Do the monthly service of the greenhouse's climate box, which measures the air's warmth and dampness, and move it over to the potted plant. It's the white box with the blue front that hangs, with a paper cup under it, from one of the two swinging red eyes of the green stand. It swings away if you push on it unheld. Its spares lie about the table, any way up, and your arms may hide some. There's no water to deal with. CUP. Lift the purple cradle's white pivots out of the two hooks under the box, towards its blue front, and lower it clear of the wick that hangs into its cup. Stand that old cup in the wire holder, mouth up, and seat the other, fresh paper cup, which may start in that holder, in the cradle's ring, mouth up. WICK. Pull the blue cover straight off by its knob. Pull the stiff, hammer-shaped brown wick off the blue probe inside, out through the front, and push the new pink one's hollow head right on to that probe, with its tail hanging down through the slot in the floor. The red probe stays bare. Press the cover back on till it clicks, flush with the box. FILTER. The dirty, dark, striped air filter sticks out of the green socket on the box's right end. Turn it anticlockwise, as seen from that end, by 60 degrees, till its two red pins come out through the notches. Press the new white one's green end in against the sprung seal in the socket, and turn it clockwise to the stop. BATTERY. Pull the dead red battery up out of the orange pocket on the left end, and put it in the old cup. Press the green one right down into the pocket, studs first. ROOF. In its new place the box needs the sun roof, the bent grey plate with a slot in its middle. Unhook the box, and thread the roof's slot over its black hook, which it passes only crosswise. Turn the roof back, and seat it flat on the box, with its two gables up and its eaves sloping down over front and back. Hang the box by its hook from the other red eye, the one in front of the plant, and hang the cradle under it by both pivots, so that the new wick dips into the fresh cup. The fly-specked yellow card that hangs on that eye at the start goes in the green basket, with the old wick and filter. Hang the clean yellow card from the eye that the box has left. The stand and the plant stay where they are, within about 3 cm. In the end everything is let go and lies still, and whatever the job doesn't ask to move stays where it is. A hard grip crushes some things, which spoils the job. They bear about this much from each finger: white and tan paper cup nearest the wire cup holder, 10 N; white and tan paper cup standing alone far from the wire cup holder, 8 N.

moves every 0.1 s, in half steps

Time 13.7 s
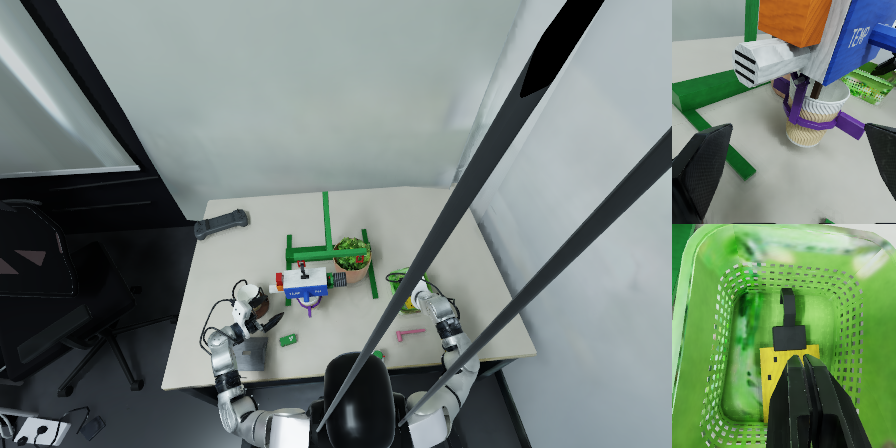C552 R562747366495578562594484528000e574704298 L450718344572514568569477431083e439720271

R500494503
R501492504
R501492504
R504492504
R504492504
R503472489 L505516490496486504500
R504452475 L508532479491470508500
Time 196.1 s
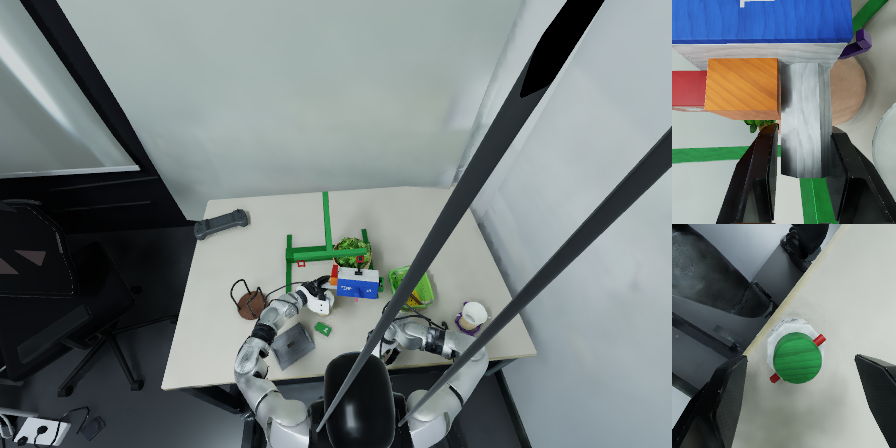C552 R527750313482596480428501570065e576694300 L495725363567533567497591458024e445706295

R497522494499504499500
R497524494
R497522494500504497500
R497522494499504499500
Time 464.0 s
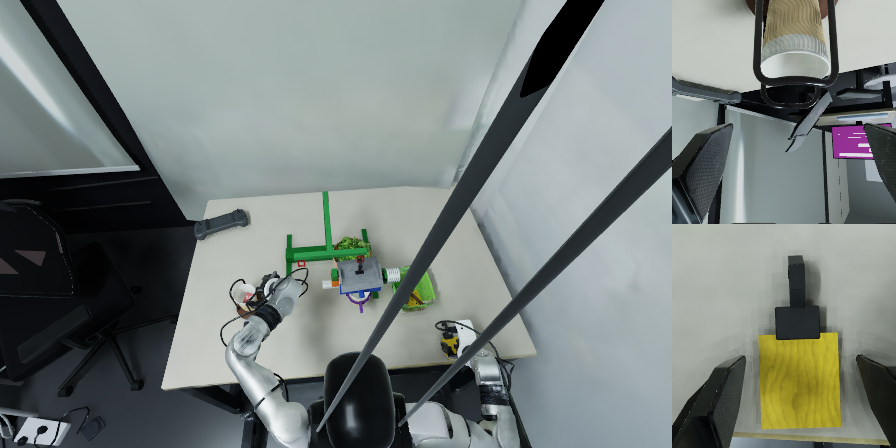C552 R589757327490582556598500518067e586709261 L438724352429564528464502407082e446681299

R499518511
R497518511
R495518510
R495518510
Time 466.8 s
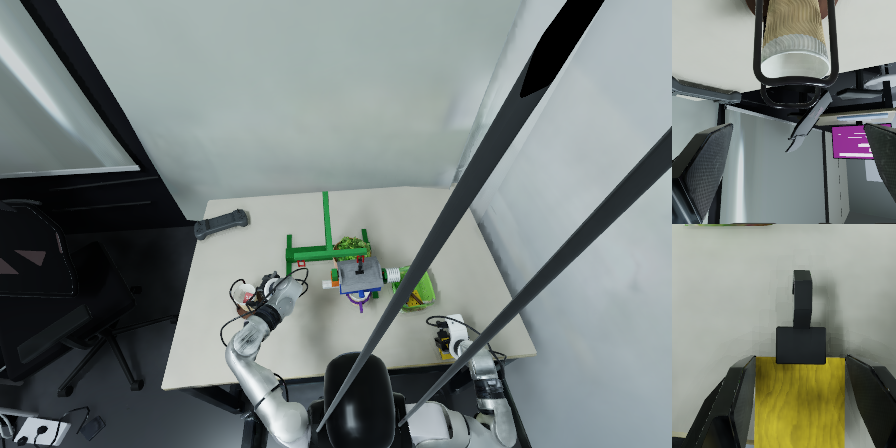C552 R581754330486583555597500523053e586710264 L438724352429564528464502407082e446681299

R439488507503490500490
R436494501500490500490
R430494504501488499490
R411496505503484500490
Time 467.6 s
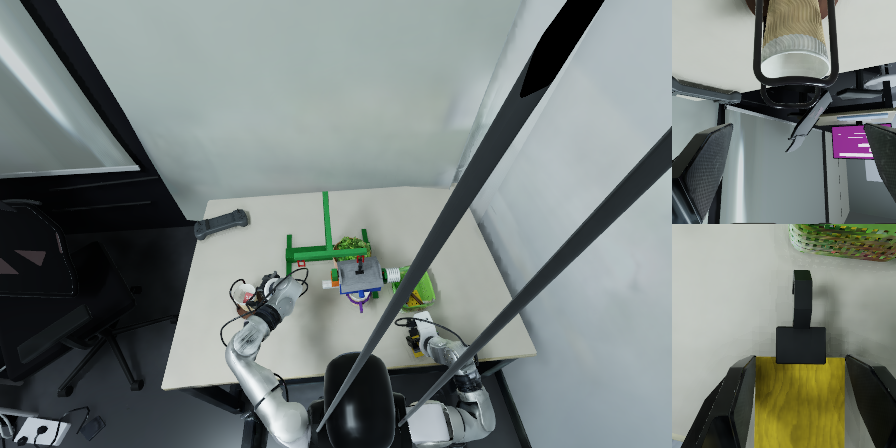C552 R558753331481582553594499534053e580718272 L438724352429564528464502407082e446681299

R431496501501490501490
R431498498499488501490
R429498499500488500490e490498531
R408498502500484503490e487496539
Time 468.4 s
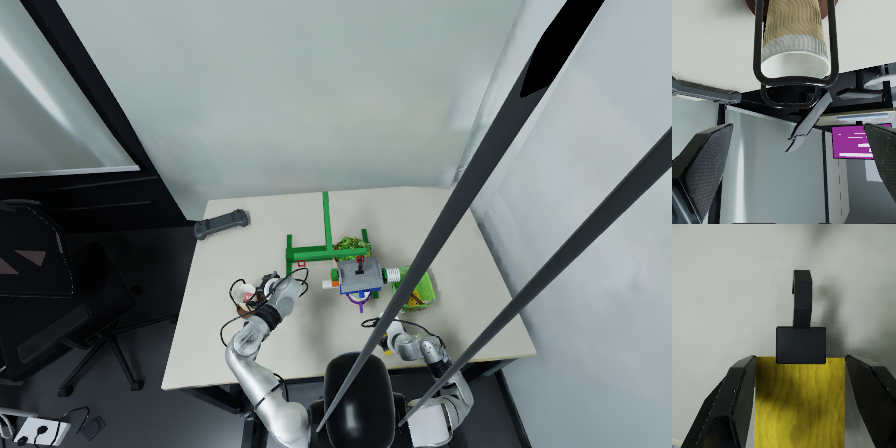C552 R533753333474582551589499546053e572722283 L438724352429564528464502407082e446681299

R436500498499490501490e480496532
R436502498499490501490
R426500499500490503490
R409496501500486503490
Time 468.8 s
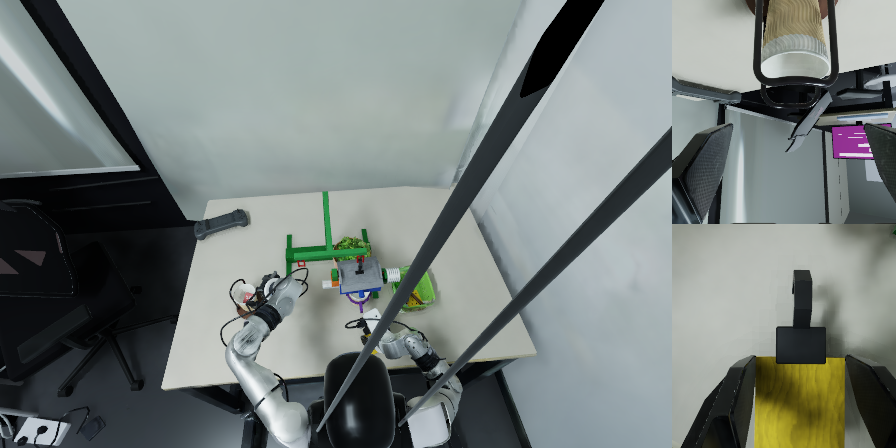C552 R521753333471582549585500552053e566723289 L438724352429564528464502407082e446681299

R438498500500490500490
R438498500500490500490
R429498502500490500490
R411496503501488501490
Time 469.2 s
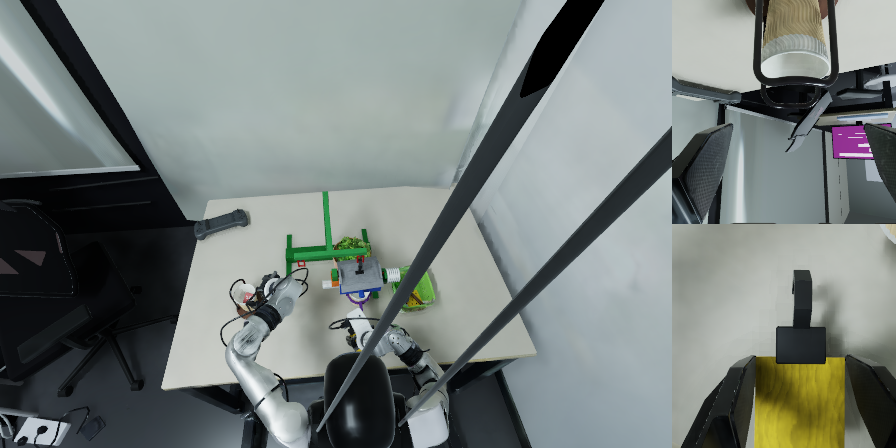C552 R509753333467582546582501557053e558724294 L438724352429564528464502407082e446681299

R438498502500490500490
R446502503501492499490
R446504503503492500490
R438504502503490503490
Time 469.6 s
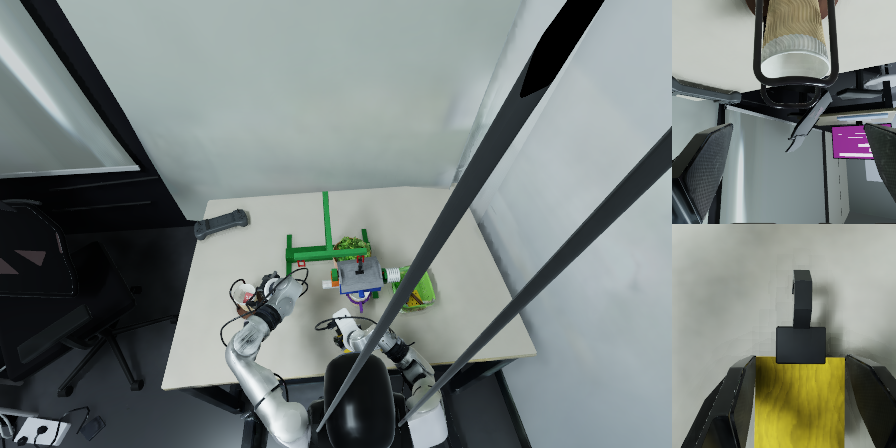C552 R501755333467583545580500560053e552724297 L438724352429564528464502407082e446681299

R447502504504492502490
R462498505503494500490
R473504503
R483508502
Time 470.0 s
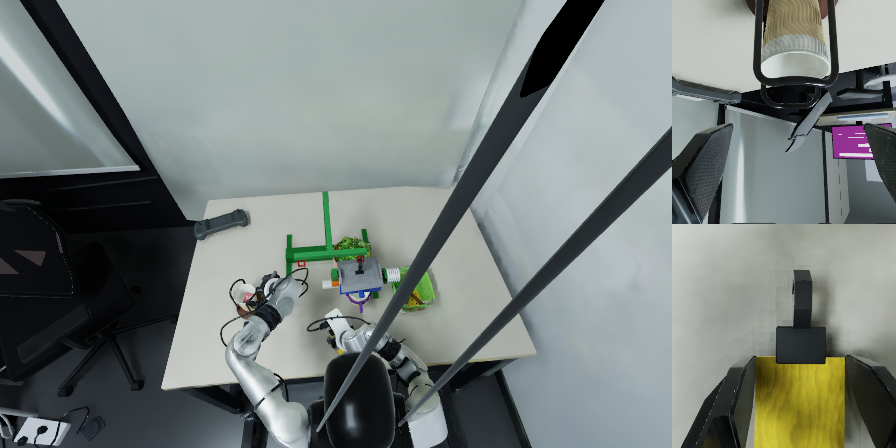C552 R496757334466584543578499562053e547723298 L438724352429564528464502407082e446681299

R486508502
R486508499
R486508499
R486508499
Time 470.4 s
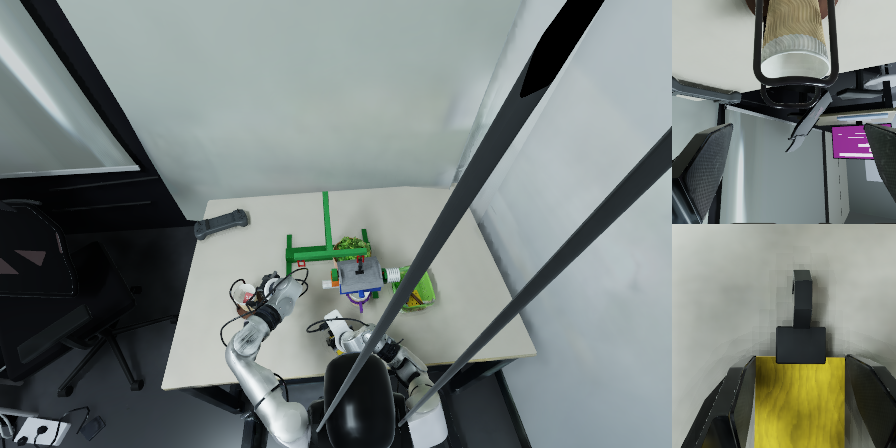C552 R495759334466583544579499562053e547724298 L438724352429564528464502407082e446681299

R486510499
R489508497
R492506494
R493504493499496501514
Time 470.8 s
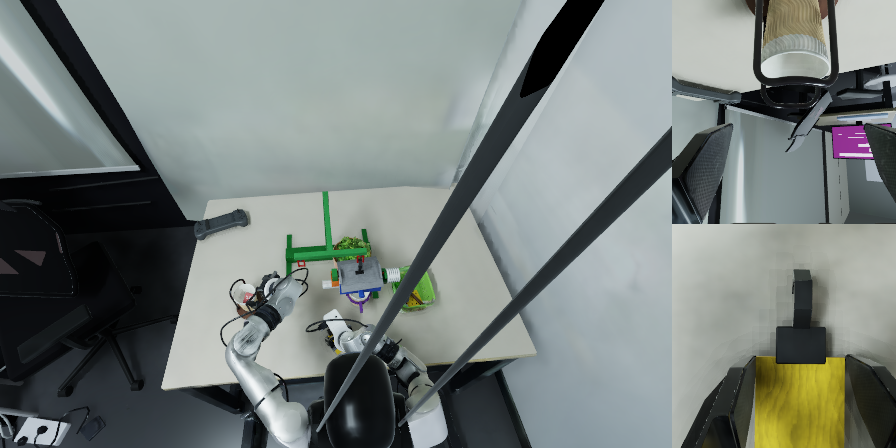C552 R494760335465582546579499562054e547724298 L438724352429564528464502407082e446681299

R495504491499494501514
R495504491497496500512
R496504493
R499506493
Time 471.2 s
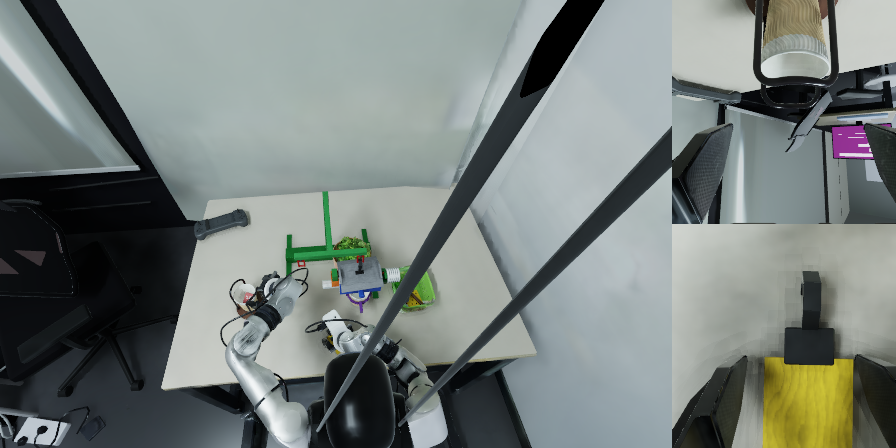C552 R493760334463582545578501563065e547724297 L438724352429564528464502407082e446681299

R500506494
R500504494
R500504494
R497504494
R497504494
R500506494
R500504494
R497504494
R499504496
R500504494
R512484484 L526512490497506497495
R527464473497498503500 L552524480496514496495
R530448468497498506500 L564532475495516494495
R539446489502496514500 L565534474495516494495
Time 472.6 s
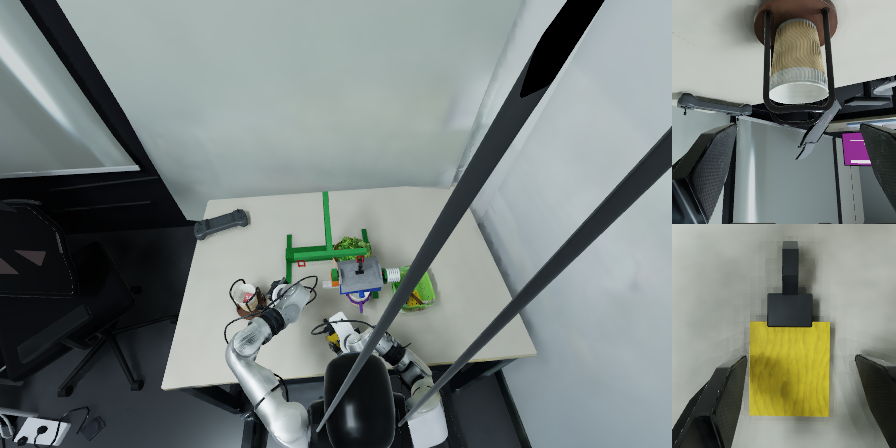C552 R499756331465583543579501562066e552725296 L446728348433568531458500409076e447681299

R554458506505492514500 L565532476497516494495e514494509
R570468518508492515500 L566532475496518493495e519490512
R538472512506492513500 L542528478496510496495
R539472516508494512500 L539530475493510495500
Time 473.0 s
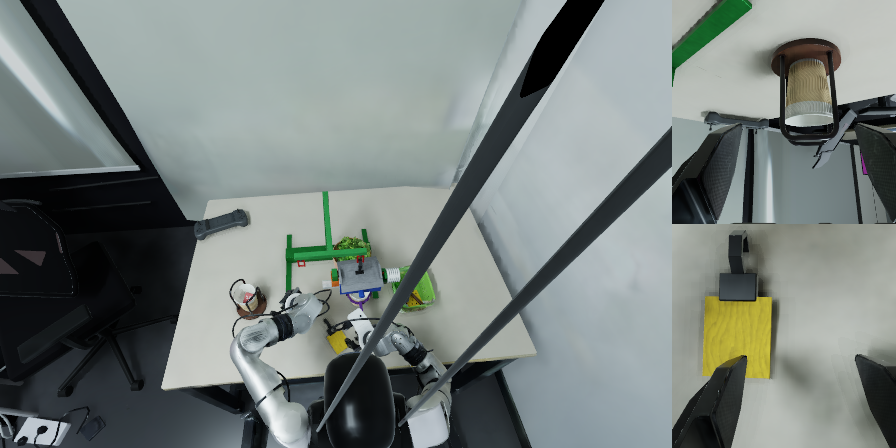C552 R510753332459581543577505564066e563722293 L456732344439570536450501413069e449680301

R549472518508494512500 L549528477496512496500
R570474523509494513500 L562534473495516494500
R543474518508494512500 L543526482496512496500e526494514
R543472521511494512500 L543524482496512496500e532490514
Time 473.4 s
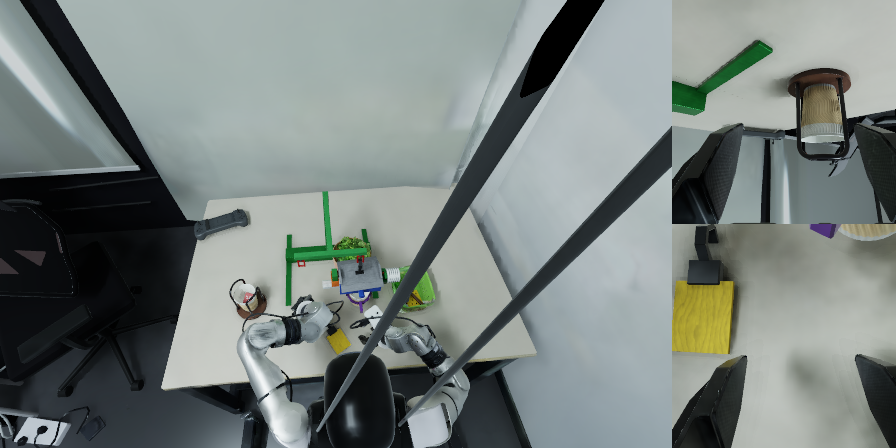C552 R521751334454578542575509566066e572718289 L465736341444573540443501418069e453681303

R548472524509494513500 L547532474493512495500
R573472531511496512500 L558540469492514494500
R544472525511496512500 L539528478494510497500
R517478519510498508500 L544528477494510497500e536504513
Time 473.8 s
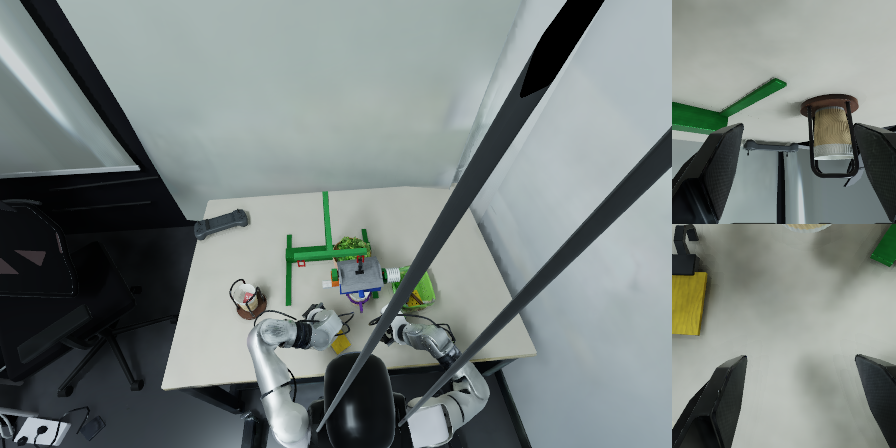C552 R531749337449575543573511567066e579713285 L474740337449575542437501423069e459682306

R495482512508498506500 L554530476496514496500e543504515
R498488510 L561536469493516495500
R498488510 L557536470495514494500
R500488508 L560538470493514493500
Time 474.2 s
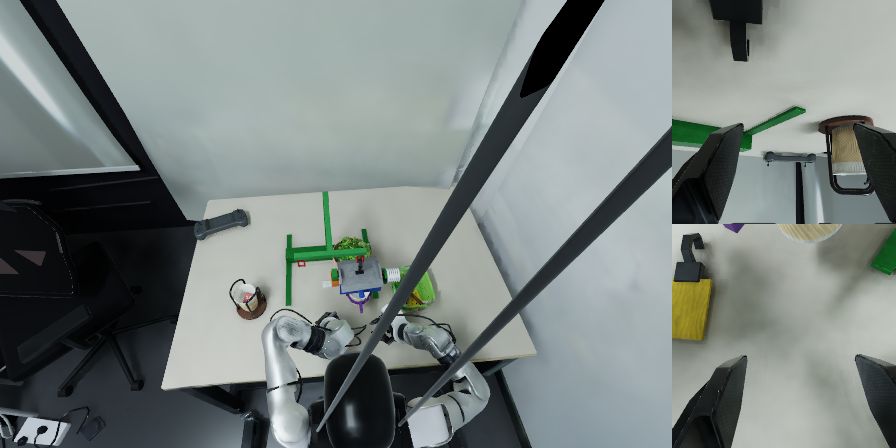C552 R531749337448573544573511568066e580713285 L485745332456578544429500429069e467683308

R500490506 L559536473493514493500
R498492504 L542522484496510496500e534508505
R497494503 L533518489499508496500e531504502
L525518486496506498500
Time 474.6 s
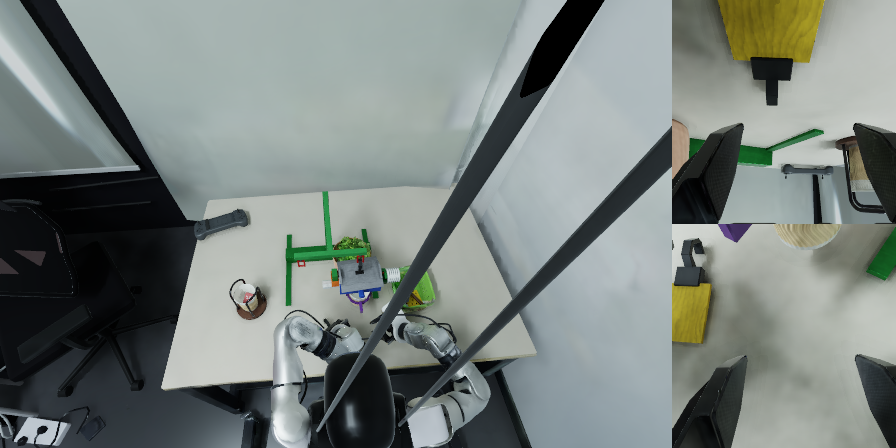C552 R531748338448572545573510568066e580713285 L493749329462580546424501435069e473686309

L525520486496506498500
L520518487
L518516490497504497500
L515514492
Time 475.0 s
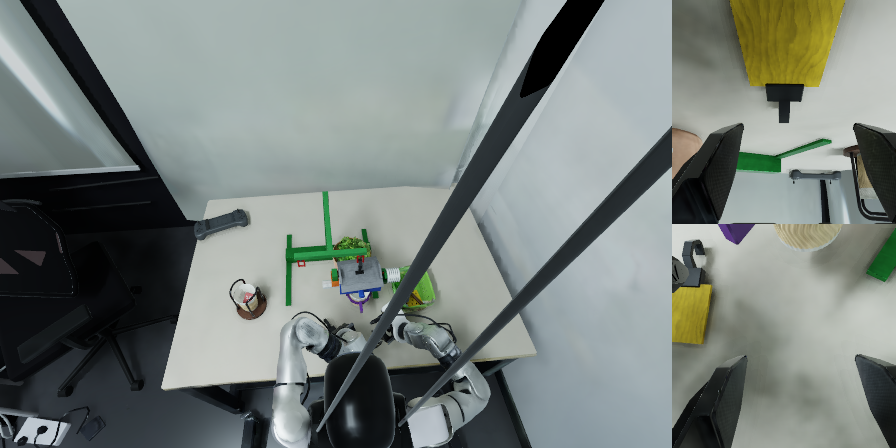C552 R531747338448572545573510568066e580713285 L497751327464581546422501438069e476688309

L512512492497502497500
L515512492497504497500
L515512492
L515512492
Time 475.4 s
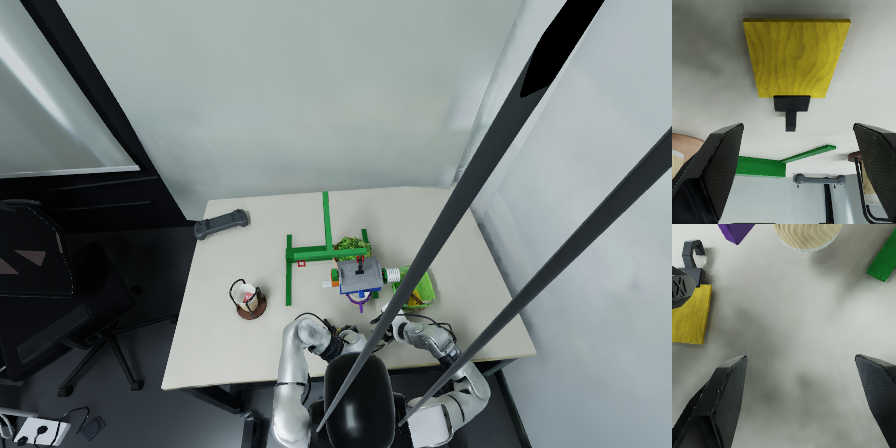C552 R531747338448572545573510568066e580713285 L499752326466582546421502439069e477688309

L509508495
L502506496
L500504497
L500506497
L500506497
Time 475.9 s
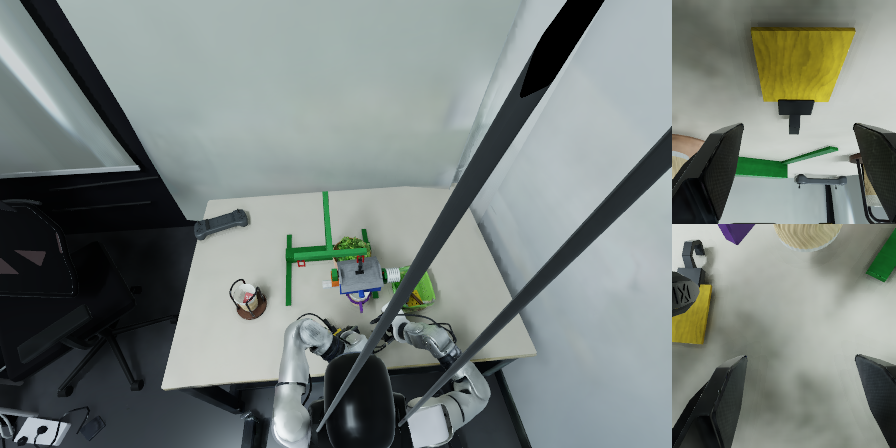C552 R531747338448572545573510568066e580713285 L500753326466582546421502439069e478689309

L500506497
hold
hold
hold
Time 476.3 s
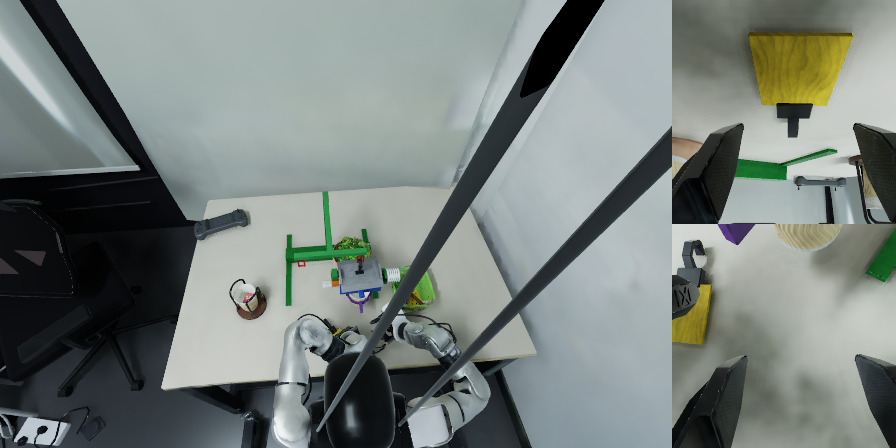C552 R531747338448572545573510568066e580713285 L500753325466582546421502439069e478690309

hold
L495514507
L492526512499502501500
L489532515
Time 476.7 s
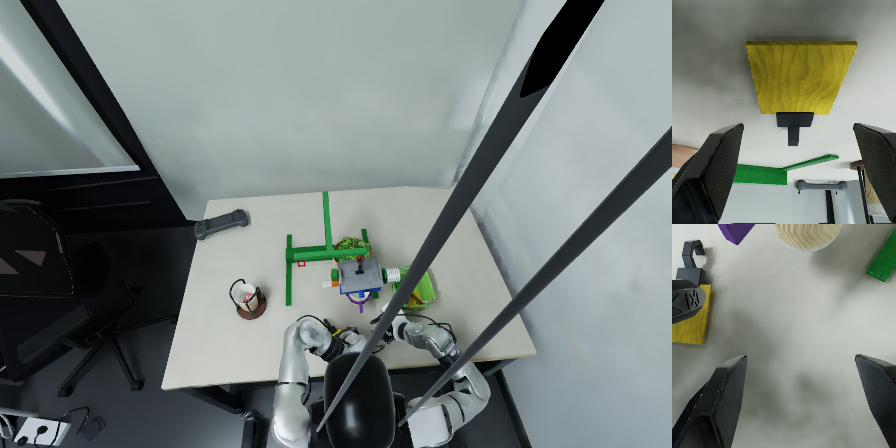C552 R531747338448572545573510568066e580713285 L500756326467583545421501439069e478692309

L491524514
L492518512
L492514512
L492514512
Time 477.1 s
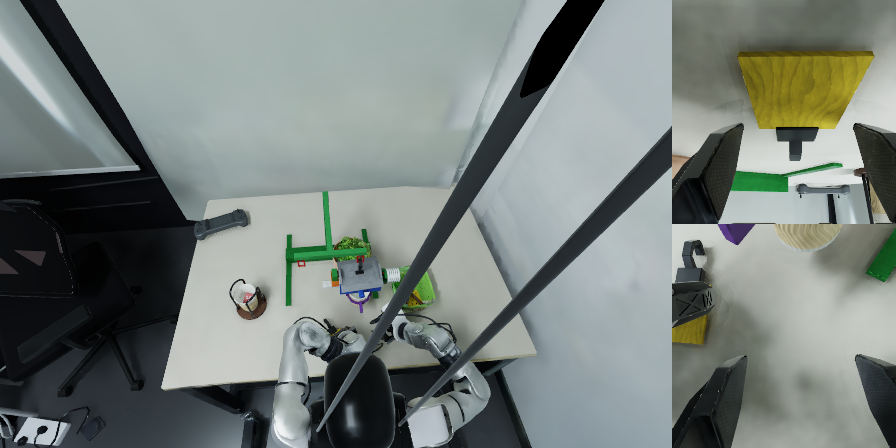C552 R531747338448572545573510568066e580713285 L499760328467583545420501440069e477694309

L491514511
L491514511
L492512510
L494508508
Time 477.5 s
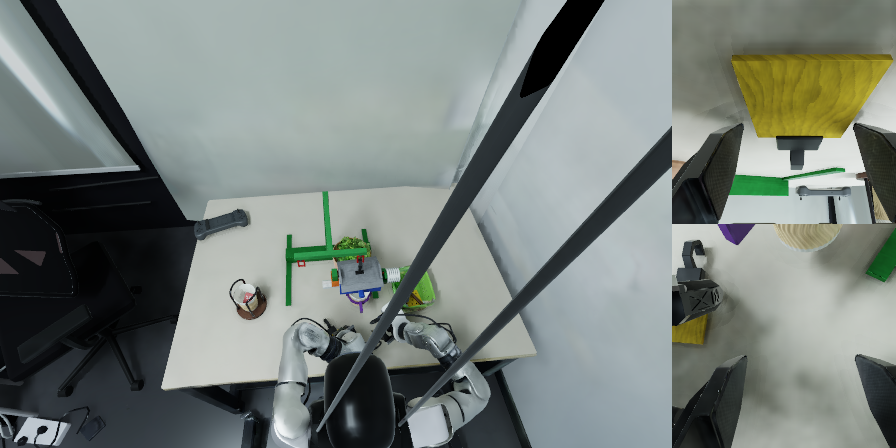C552 R531747338448572545573510568066e580713285 L498762329467582546421501439068e476695309

L496504504
L496504498
L496506498
L496506498500502500460
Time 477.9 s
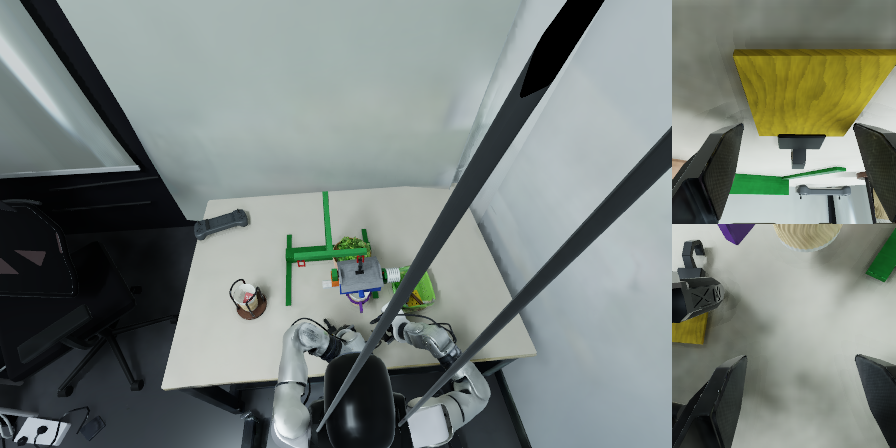C552 R531747338448572545573510568066e580713285 L498762330466582546421501439062e476695309

L496504498500502500460
L501504499500502500460
L500504497499502499460
L500504497499502499460
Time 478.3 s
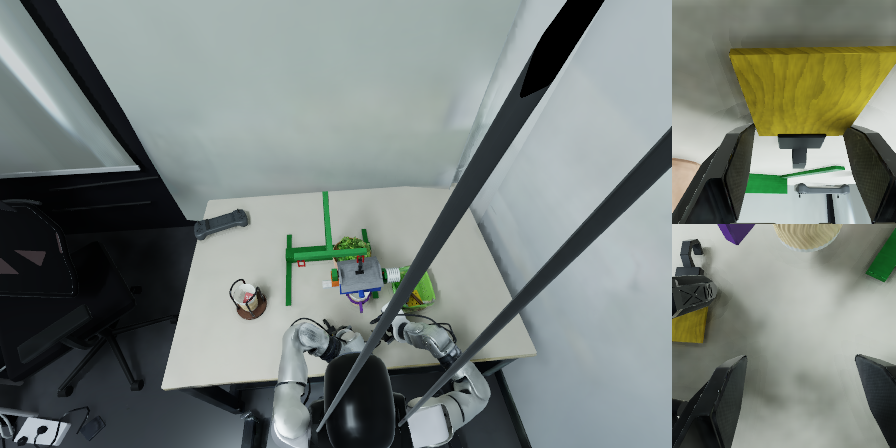C552 R531747338448572545573510568066e580713285 L497762330466582546421502439053e476695309

L500506497499502499460
L500506497
L500504497
L500504497
L500506494
L500506497
L500504497
L500504497
L502506496
L497470500500504500490
L494434503
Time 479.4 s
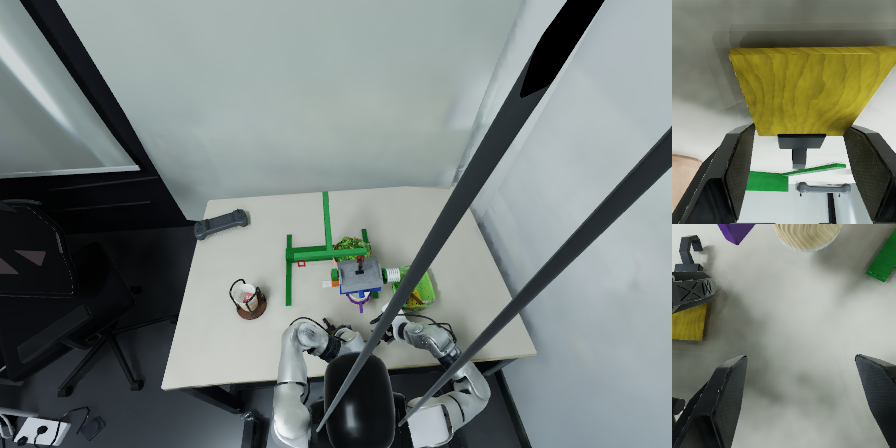C552 R531747338448572545573510568066e580713285 L497759331467581548420503440053e475693309

L478410514507514499490
L465412521513524499490
L456418526520534501490
L460420528524540505490
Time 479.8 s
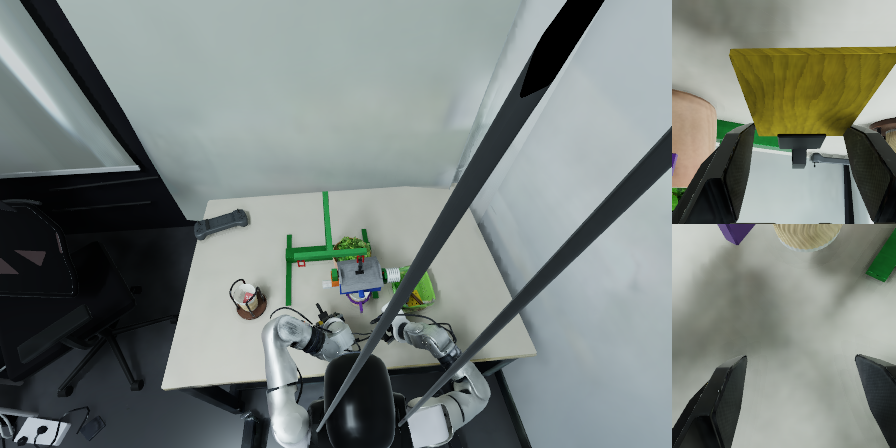C552 R531747338448572545573510568066e580713285 L490743336474576560414509450054e465679307

L459422526525536510490
L461424525526534514490
L459428523529530514490
L459430521532526514490
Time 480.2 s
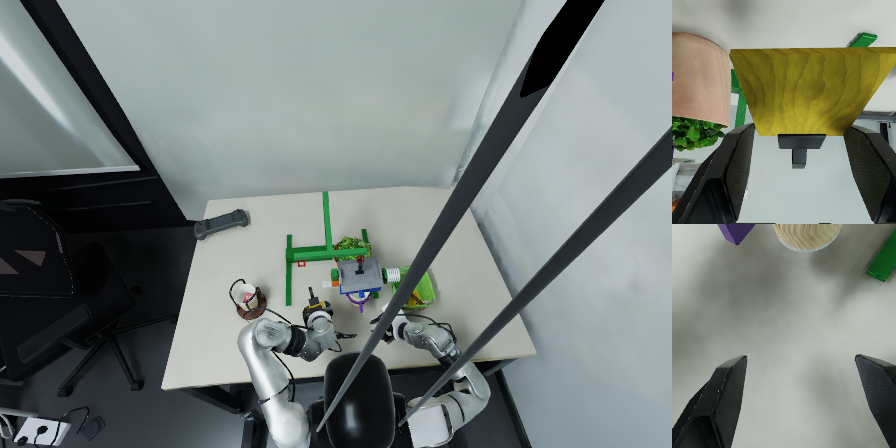C552 R531747338448572545573510568066e580713285 L482729342482562576405510469054e455669301

L462432515533524513490
L467430511536524513490e441490453
L474434502536522510490e437504452
L483430496539522510490
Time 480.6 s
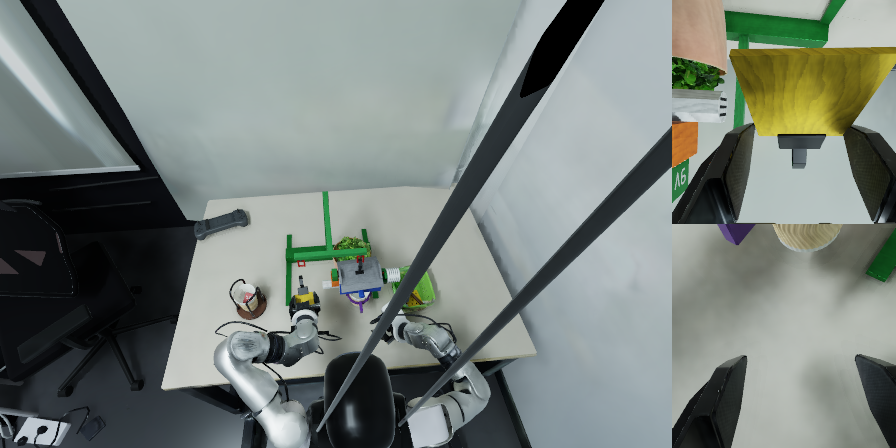C552 R531747338448572545573510568066e580713285 L475717345488543590402510482054e446667292

L502432487539524510490
L504434483539520510490
L509438481539514510490e470524479
L512438481542508511490e474530489
